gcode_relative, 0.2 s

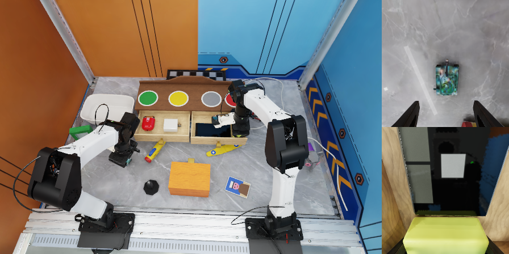R 381 -194 79, 0 -3 -100, 100 2 0, 74. L 247 279 57, 7 22 -97, 94 -33 -1, 66. Camera -134 -26 905, 54 4 -84, 4 -100 -2

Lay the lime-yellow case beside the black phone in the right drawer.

T1 G91 G1 X-0.7 Y-0.3 Z2.5 A0.1 B-0.3 C0.0 S32.3
T2 G91 G1 X0.0 Y0.0 Z0.0 A0.0 B0.0 C0.0 S66.1
